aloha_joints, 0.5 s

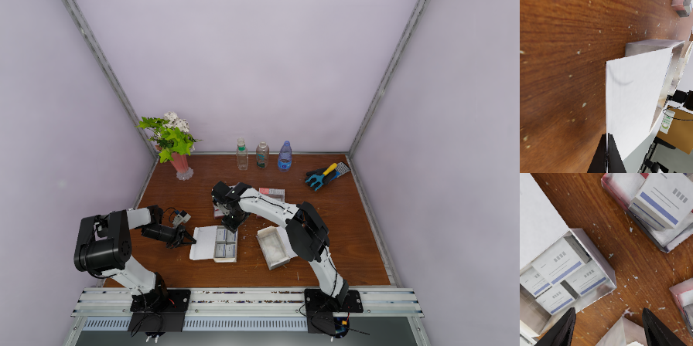R joints 55 121 103 -63 -1 -1, 264 52 98, 8 13 -99, 82 -58 -1, 64. L joints 14 96 41 -52 48 21, 206 231 48, -1 -76 -64, 1 -64 76, 1. Camera -120 -47 889, 64 0 -77, 0 -100 0
[0.243, 1.670, 0.707, -0.900, 0.835, 0.366, 0.01, 0.961, 2.110, 1.800, -1.100, -0.022, -0.020, 0.71]

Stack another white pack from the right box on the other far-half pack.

[0.243, 1.670, 0.707, -0.900, 0.836, 0.366, 0.00, 0.794, 1.984, 1.648, -1.059, 0.025, 0.287, 0.71]
